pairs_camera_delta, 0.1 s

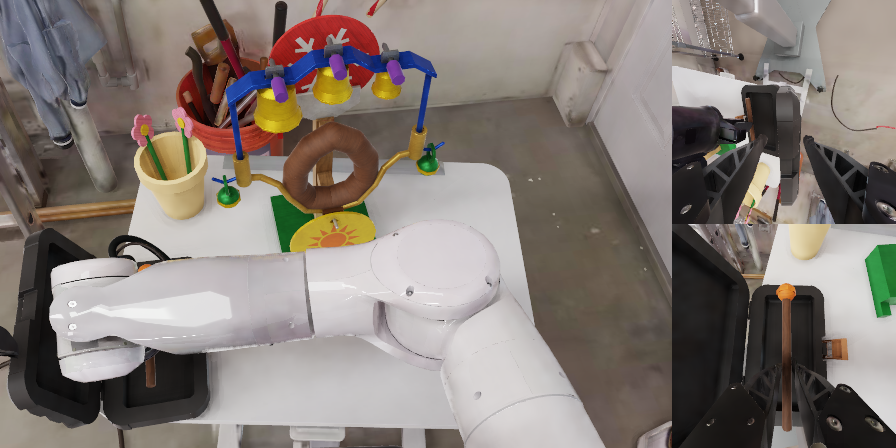R -249 145 832, -12 23 97, 98 -13 15, 11. L -385 143 704, 31 34 89, -93 31 21, 50. Camera 868, 3 -56 -83

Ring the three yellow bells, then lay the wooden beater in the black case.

R: position x=-2 y=+5 z=+10 rotation rx=+0.0 ry=+0.8 rz=+0.1 grip=-11 | L: position x=+0 y=+0 z=+0 grip=+1
